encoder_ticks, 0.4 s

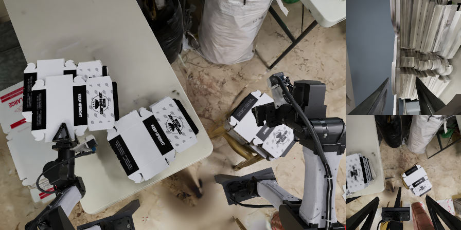R joints -14 76 99 -85 -5 -12, 266 -357 306, 48 -1 -88, -1 -100 1, 92. L joints 12 98 27 64 21 92, 426 336 137, 98 -17 -11, -11 1 -99, 52. Camera 165 -19 1028, 22 -5 -97, -28 -96 -1
1893,2913,3172,1077,1990,1915,92,2180,3162,2351,2777,2292,3099,52

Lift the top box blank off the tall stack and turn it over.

1893,2913,3172,1077,1990,1915,92,2178,2928,2404,2301,2262,3189,62
